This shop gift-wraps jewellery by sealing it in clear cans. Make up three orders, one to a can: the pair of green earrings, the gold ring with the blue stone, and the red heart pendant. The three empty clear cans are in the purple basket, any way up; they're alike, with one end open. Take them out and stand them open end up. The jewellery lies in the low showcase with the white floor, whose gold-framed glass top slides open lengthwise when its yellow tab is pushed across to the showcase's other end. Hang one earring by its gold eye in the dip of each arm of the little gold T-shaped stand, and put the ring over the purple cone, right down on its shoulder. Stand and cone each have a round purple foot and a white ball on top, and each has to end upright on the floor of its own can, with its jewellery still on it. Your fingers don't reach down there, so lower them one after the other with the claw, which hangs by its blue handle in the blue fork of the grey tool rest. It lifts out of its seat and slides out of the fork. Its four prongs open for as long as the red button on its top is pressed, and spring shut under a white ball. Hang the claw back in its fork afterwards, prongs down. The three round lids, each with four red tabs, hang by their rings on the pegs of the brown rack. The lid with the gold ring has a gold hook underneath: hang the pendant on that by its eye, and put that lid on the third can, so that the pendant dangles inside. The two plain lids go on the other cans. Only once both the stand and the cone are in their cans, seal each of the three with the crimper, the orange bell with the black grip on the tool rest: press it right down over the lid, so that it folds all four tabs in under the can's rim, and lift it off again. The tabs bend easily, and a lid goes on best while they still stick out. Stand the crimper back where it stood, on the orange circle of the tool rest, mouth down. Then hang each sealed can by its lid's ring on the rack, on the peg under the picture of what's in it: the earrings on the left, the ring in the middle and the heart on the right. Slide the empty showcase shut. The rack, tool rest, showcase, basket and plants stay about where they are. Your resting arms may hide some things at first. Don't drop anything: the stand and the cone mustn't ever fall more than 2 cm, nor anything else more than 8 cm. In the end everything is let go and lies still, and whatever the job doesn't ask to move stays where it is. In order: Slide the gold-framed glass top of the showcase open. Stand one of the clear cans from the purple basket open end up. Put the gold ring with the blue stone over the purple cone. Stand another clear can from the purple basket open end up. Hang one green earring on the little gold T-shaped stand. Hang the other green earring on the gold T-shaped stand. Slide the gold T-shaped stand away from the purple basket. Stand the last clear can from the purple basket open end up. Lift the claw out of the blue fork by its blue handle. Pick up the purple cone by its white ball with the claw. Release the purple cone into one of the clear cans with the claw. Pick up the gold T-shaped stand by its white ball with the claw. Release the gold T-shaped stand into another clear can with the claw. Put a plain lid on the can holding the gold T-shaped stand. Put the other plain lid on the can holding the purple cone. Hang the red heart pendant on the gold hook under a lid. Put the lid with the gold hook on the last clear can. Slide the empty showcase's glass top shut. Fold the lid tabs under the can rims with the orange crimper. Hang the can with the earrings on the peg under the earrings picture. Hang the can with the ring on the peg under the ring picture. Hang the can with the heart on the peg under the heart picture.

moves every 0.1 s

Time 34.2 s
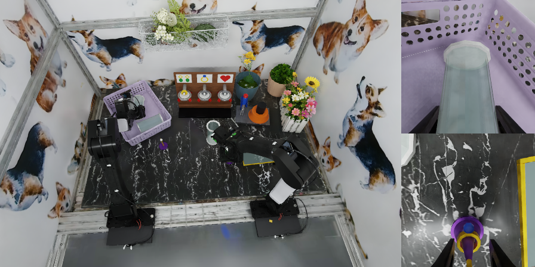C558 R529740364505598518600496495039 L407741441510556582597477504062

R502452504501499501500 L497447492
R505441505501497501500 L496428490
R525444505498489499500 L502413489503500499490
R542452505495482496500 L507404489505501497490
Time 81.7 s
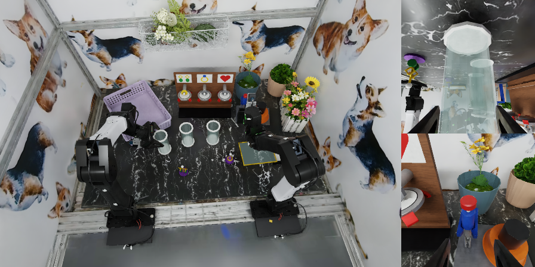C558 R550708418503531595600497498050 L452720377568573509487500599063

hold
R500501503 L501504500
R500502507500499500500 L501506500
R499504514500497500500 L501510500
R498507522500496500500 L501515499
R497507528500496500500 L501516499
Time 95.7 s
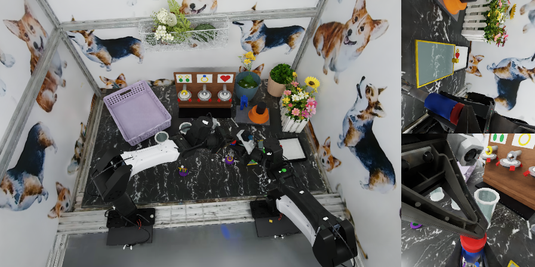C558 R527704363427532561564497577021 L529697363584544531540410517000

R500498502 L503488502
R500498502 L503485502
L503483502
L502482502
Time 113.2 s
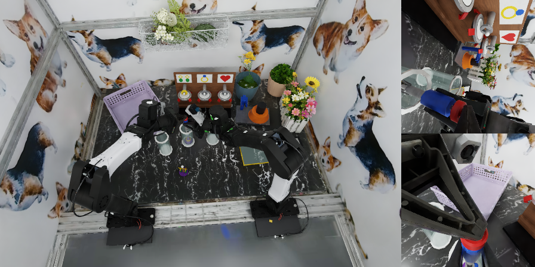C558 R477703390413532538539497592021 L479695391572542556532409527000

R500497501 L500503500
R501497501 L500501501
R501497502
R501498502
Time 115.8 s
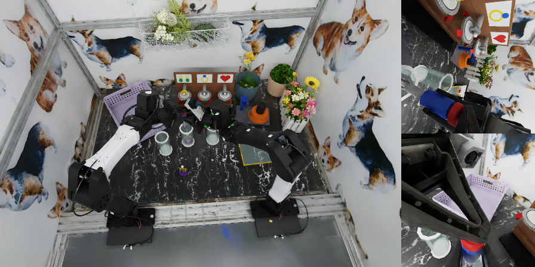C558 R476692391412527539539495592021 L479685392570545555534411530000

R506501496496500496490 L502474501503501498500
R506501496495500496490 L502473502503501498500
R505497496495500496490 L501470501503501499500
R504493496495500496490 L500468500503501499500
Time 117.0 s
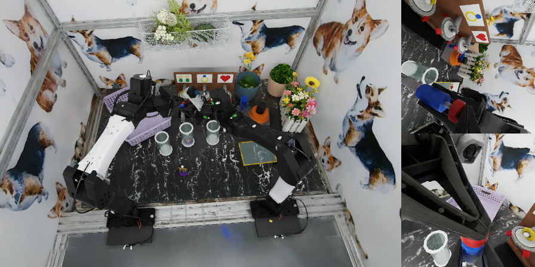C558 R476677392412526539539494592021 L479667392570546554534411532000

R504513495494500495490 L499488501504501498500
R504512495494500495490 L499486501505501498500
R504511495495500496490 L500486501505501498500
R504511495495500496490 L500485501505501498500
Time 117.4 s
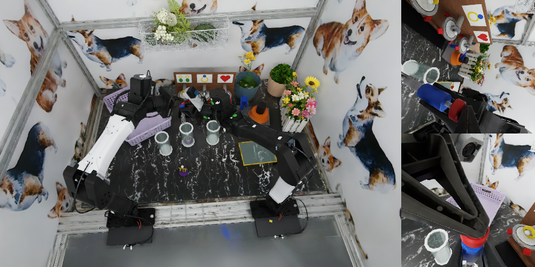C558 R476677391412527539539495592021 L479668392570547554534412532000

R504510496495500496490 L500485501506502498500
R503511496495500496490 L500487501505502498500
R502510497496500497490 L501490500504502498500
R501508498497500498490 L502491500504501498500
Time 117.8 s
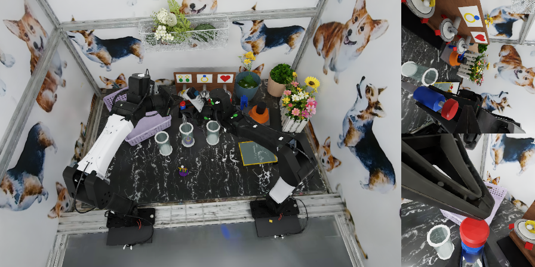C558 R477679391413531538539497592021 L478666392570545555534411530000

R501504500 L502492500503501498500
L501494499
L501496498
L500497498
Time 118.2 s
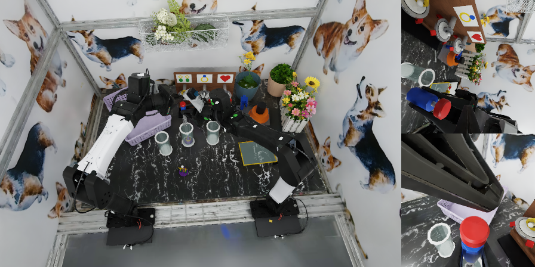C558 R477680390413532537539497592021 L479665392571543555533410528000

L499498498
L499498498
hold
hold
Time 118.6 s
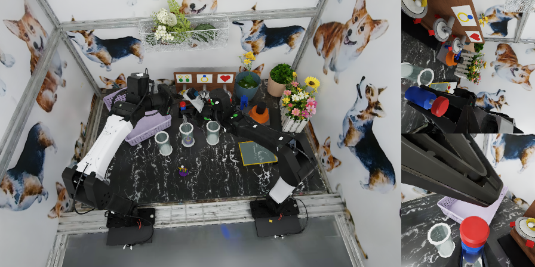C558 R477680390413532537539498592021 L479664392572542555533409527000

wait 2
L500502500
hold
L500502500
hold
R499499496 L498501497
R499499493 L497499494
R498498484 L492496485
R497497475 L488495477
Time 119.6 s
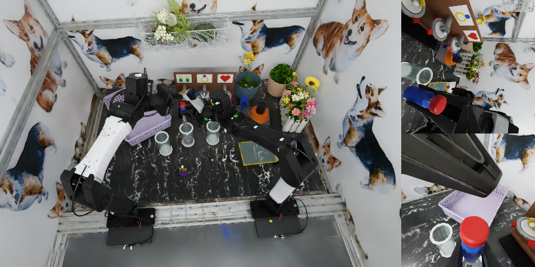C558 R476679388412532537538498592021 L478661390572541556532409526000

R496499464501502500490 L486499467
R496502460501503500490 L486505460497500501500
R497509458500504499490 L488515456496500502500
R497513460500505499490 L490521454495500502500
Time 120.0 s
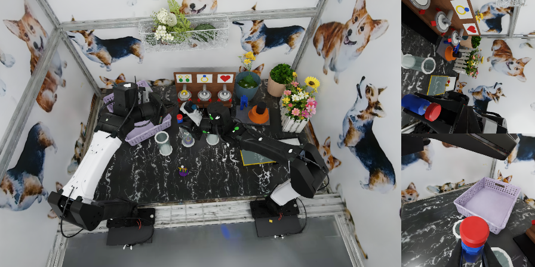C558 R474679372411531534535498594021 L473659377572539557531408524000

R497517462500506499490 L492527455495499502500
R498519464500507500490 L493529455495498502500
R498520467501508500490 L494533459495497502500
R499520471501508501490 L495534463495497502500
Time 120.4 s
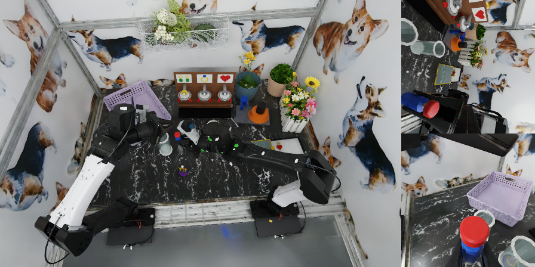C558 R472686356412533533535498594021 L472665360573540555532408524000

R500521478502508501490 L497538470495496502500
R501521484502508502490 L499540476496496502500
R501519492502507502490 L501538485497495502500
R501516496502506502490 L502533492498495501500
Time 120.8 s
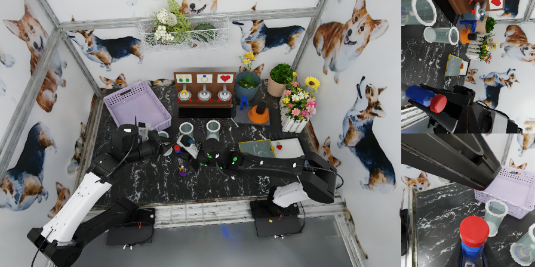C558 R472693348413533535537498593021 L473676349573542553533409526000

R501511502502506502490 L502525500499495500500
R501510504501505501490 L502520503500495500500
R501511505501504500490 L502514505500496500500
R501512505501503499490 L503511505500496500500
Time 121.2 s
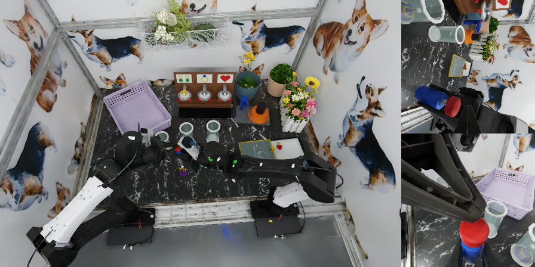C558 R472694348412530538539498592021 L473681348572542554533409527000

R501513504500503498490 L502508505500497500500
R501513504500503498490 L501507504
R501512504500503498490 L500506504
R501512503500503498490 L500506504
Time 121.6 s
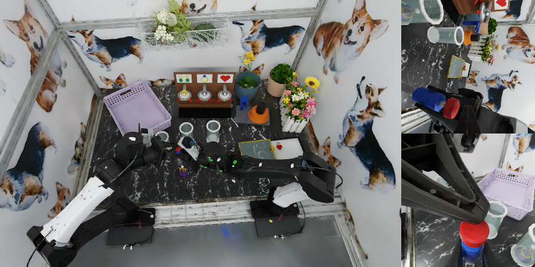C558 R472694348412529538539498592021 L474681349572541555532409526000

R502513503500503497490 L500507503498498501500
R501511502500502498490 L500508503498498501500
R501506501 L500506503
L500505501
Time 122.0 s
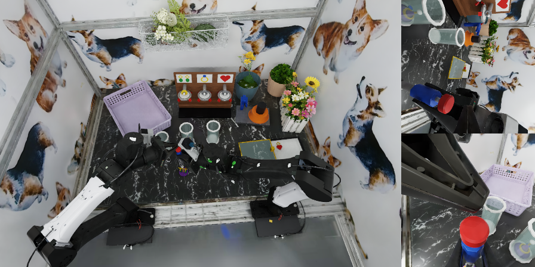C558 R472697349414532540541497591021 L473682349571542556532409527000

hold
hold
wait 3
L500502500
L501503500
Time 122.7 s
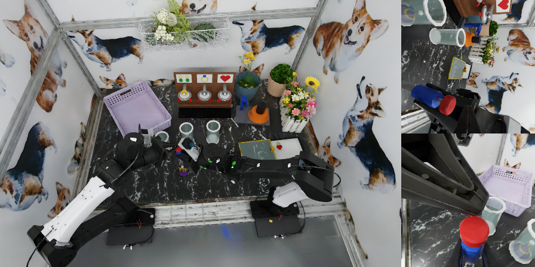C558 R472697349414531540541497591021 L474683349571542556532409528000

R499500500 L501507500
L502509500
L501511500
L501511500
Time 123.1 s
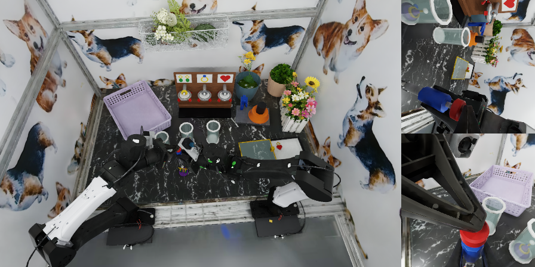C558 R472697349414531540541497591021 L474687349571543555533410528000

L501510501
L500511501
R499498499 L500512500
R499498499 L499511499
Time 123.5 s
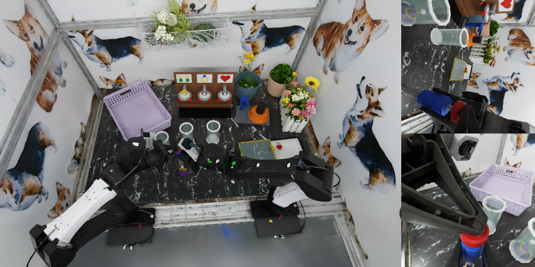C558 R472698349414532540541497591021 L474688349572540557530408525000

R499498499 L499510499
R499497500 L499509499498500502500
R499497500 L499509499497500502500
R499497500 L499509498497500503500
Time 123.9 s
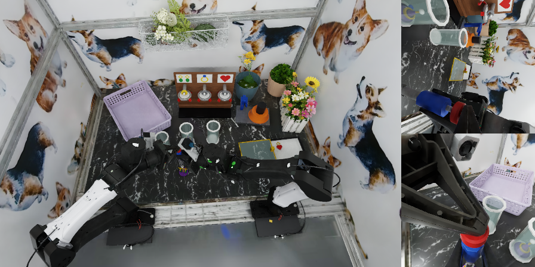C558 R472698349414532540541497591021 L474688350572539557530408525000

R499497500 L499509498497500503500
R499497500 L499509498497500502500
R499497500 L498509498497500502500
R499497500 L498508499497500502500
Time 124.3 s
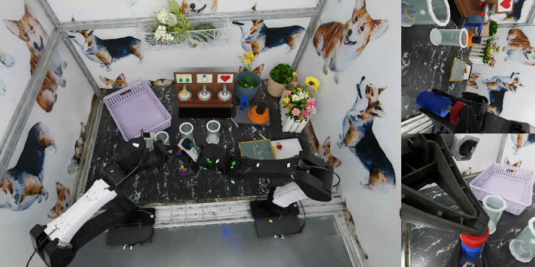C558 R472698349414532540541497591021 L474689349572539557530408525000

R499496500 L499507499498500502500
R499496500 L499507498498500502500
R499496500 L499507498498500502500
R499496500 L499506499
R499496501 L499506499
R500495501 L499504500
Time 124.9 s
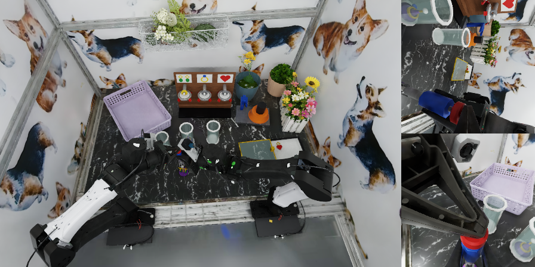C558 R472698348414533540541497591021 L474690349572541557531409526000

R500495501 L499503500
R500496501
R500496501
R500496501
R500496501
R500497501 L500500500
R500499502 L499502501
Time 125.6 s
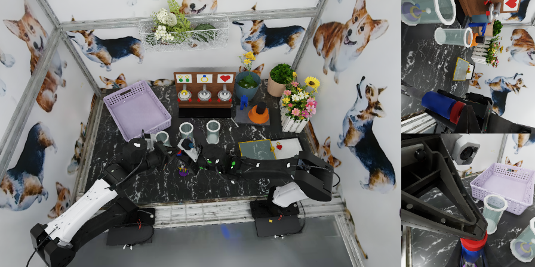C558 R472698348414532539541497591021 L474691349571542556532409527000

R500502502 L499504501
R500505501 L500505501
R499508501 L500508500
R499509501 L500509500
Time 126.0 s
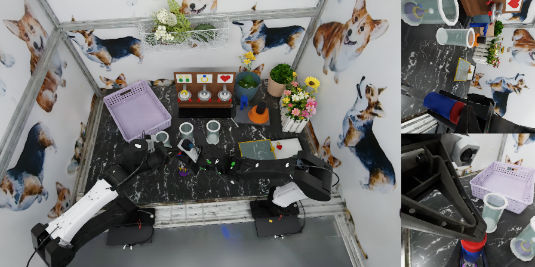C558 R472700348414534539541497591021 L474693349571542556532409527000

R499508501 L500508501
R499506501 L500506500
R499505501 L500505501
R499505501 L500505501
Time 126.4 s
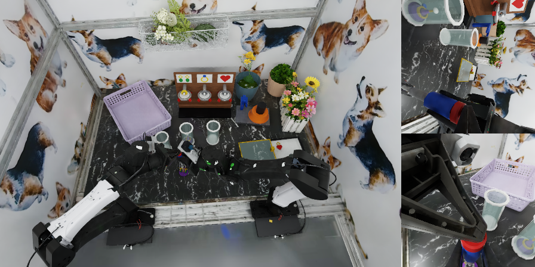C558 R472703348415534539541497591021 L474696349571543556532410528000

R499503501 L500502501
hold
L500496501
L501494501
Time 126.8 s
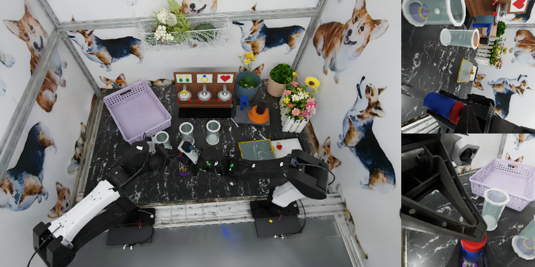C558 R472704349415533540541497591021 L474697349571542557532409528000

R500500501 L501492501
L501490501
L501488501
L501486501
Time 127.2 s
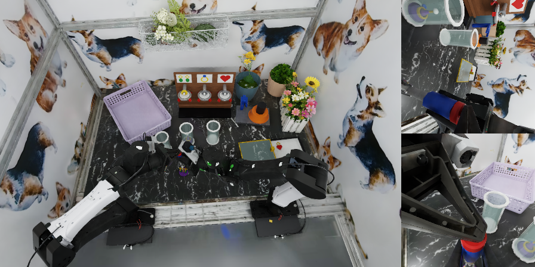C558 R472703349414530540541497591021 L474696350571542557532409528000

R501503500 L501485501
R501505499 L501484501
R501507499499500497490 L500482502
R502508499499500497490 L500478502
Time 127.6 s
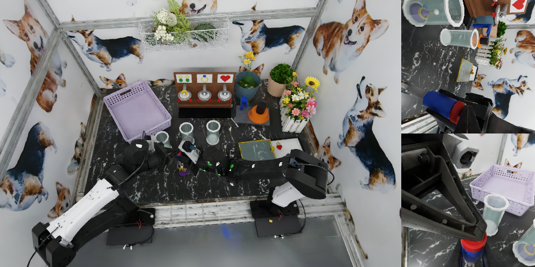C558 R471702349413529540541497591021 L473695349570544556533410530000

R502508500499500497490 L499474502503501498500
R502508500499500497490 L499470503504501497500
R502509499498500496490 L500469503505501497500
R502509499498500496490 L502469503506502496500
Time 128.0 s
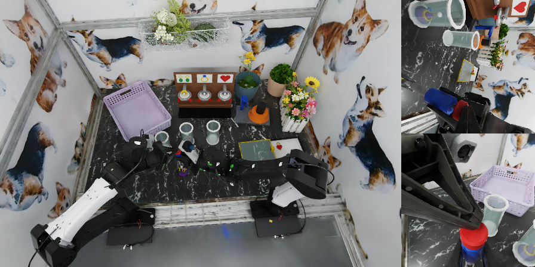C558 R471701349413528540541497591021 L472693349568547556534412532000

R502509499498500496490 L503473503506502496500
R502508499499500497490 L503475503506502496500
R502507499499500497490 L504475503507502495500
R501505500 L505473504507503495500
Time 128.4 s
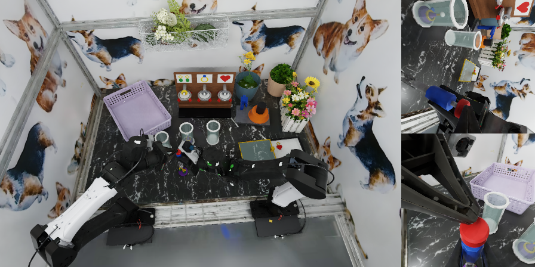C558 R472703349413530540541497591021 L471693349568549555535413534000

R501504500 L505473504508503494500
R501503500 L506472505508503494500
R500502500 L506474504508502494500
L505478504507502495500
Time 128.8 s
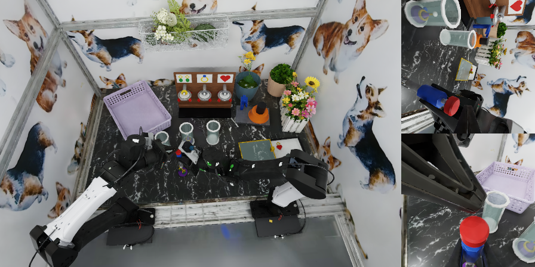C558 R472703349414531540541497591021 L472689350570545555534411531000

L503485503505501497500
L502492501503500498500
L501496501
hold
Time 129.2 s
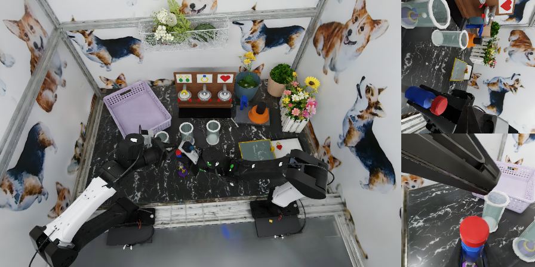C558 R472703349414531540541497591021 L473686350571542557532409527000

hold
L499502500
L499502500
L499502500
L499503500
L499502500
L499502500
L499502499
L499502499
R500498500 L499501500
R500497500 L498499501
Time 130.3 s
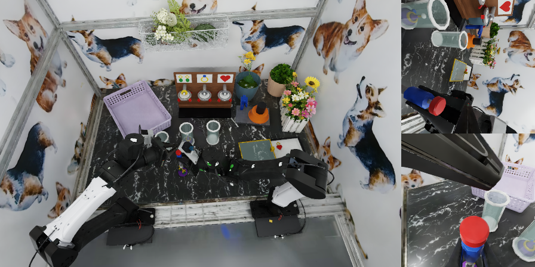C558 R472704349414532540541497591020 L473686351571542557532409527000

R500494500 L495494502
R500490500 L492487503
R499484500 L490480504
R500479500 L491478503
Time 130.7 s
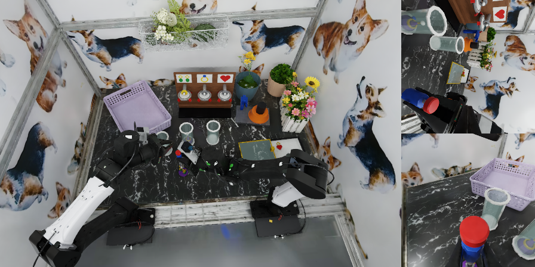C558 R472704349415534540541497591020 L470681353569540560529408528000

R500469501 L493475501500504501500
R501462502501499503490 L494473500499504502500
R499452503501498503490 L496466499499503502500
R499445503501498503490 L497462499498503502500
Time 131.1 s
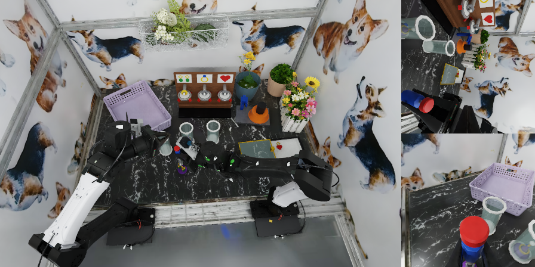C558 R471695350414534539541497591020 L467669354569539561529408526000

R498441504501497503490 L496459500498501502500
R498442504501495502490 L494459502497500503500
R497445507500494501490 L491461504497499503500
R496447508500493500490 L489463507496499503500
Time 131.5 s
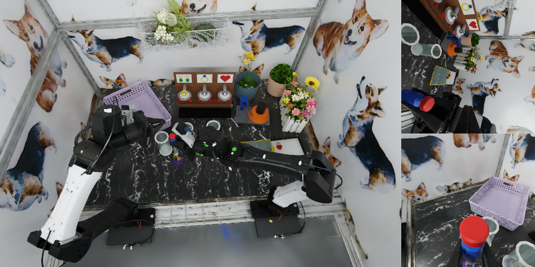C558 R469676353412530537538497592020 L465651357567538564527407526000

R493451509500493499490 L488467508496499503500
R490458509499492498490 L489470508495499503500
R487471513498491497490 L488478510495500503500
R486479516498491497490 L487484512496500503500
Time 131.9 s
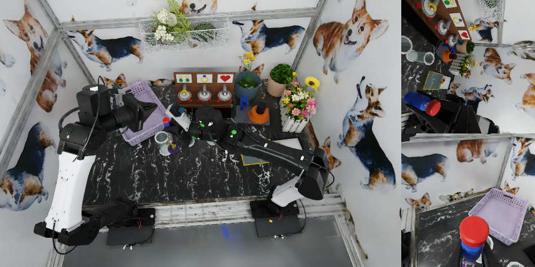C558 R465661359410530533533496594020 L460638363563539567527408529000

R483487520498491498490 L484495518495499503500
R481490522499491499490 L483498519496500502500
R480493523500491500490 L481501523497500501500
R479493523500492501490 L482503525498501501500
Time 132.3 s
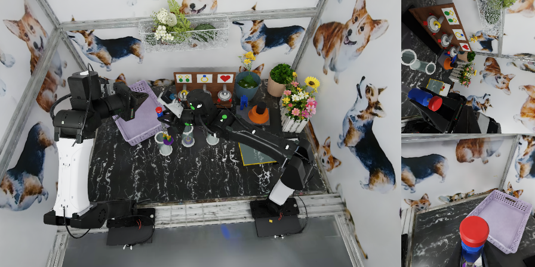C558 R458659369409533527528497596020 L453636372558542570526409533000

R480496521501492501490 L484507524
R481498520501493502490 L486509523499503501500
R484503516501494502490 L491515517500503500500
R486506514501495502490 L495518514501504500500
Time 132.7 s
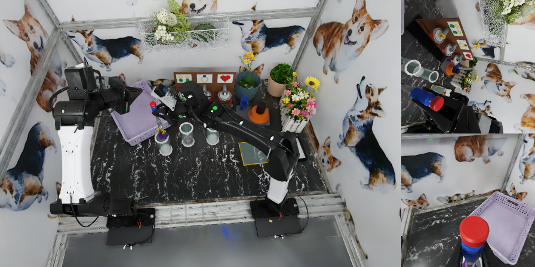C558 R452663376409534523524498597020 L447640379557545569525411537000

R490507509501496502490 L501522508502504500500
R492504506502496504490 L504522505503504500500
R495499503503497505490 L508518500505504500500
R496498502504498505490 L510513497506504500500
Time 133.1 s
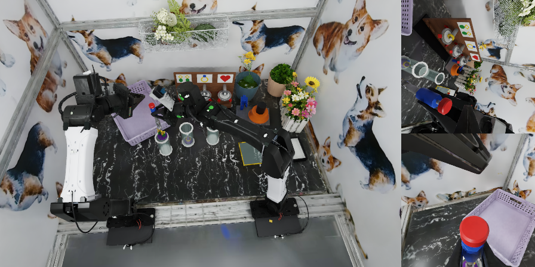C558 R450667378409535521522499598020 L447650381557546568526412539000

R497501501503498504490 L511510497506503500500
R497501500502498503490 L510509498505502500500
R498499500502498504490 L507506500504501500500
R498498500502498504490 L505504501503500500500
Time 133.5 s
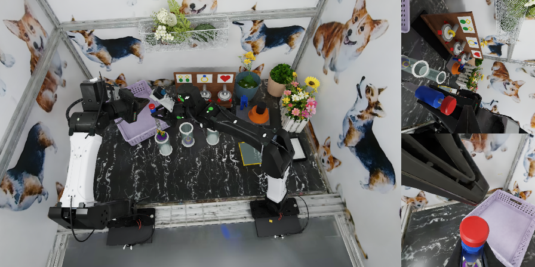C558 R450668378408534521521498598020 L449653380559545568527411536000

R498498500502499503490 L503501502
R498496500502499503490 L502500501
R499495501502499503490
R499496500501499503490
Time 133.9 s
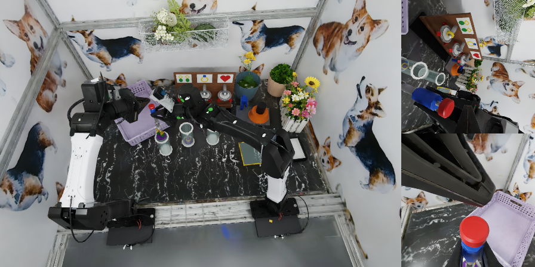C558 R449668378408532521521497598020 L450653380558544569527410535000

R500498500
hold
hold
hold
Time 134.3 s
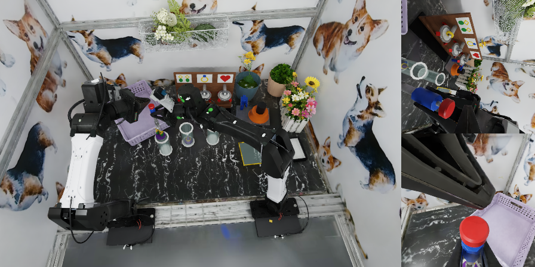C558 R449668378407531520520497598020 L450653380558543569527410534000

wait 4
R501500499 L501499499
R501502499
R502503499 L501500499
R501504499 L501502499
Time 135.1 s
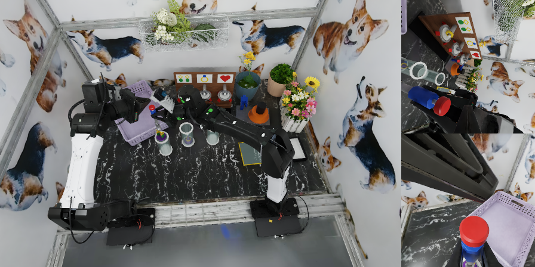C558 R450670378407532520520498598020 L450653380558543569527410534000

R501502499 L501504499
R501501499 L500507500
R501501500 L500508501
R501500500 L500508501
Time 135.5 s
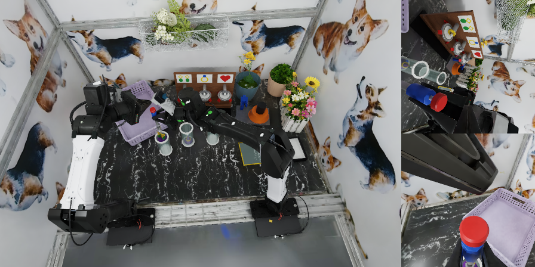C558 R450674378408533520520498598020 L451656380559544568527410535000

R500499500 L500507501
R500498499 L500505502
R500497499 L499503502
R500496499 L499502502
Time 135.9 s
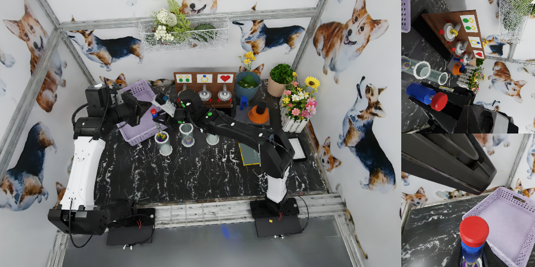C558 R450676378408533520520498598020 L451658380559544568527410535000

R500493499
R500492499
R500493499
R501493499
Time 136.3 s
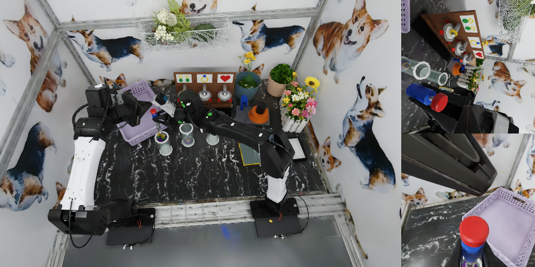C558 R450675378407532520520498598020 L451658380559543568527410534000

R501494499
R501494499
R501495499
R501495499
R501495499
R501497499
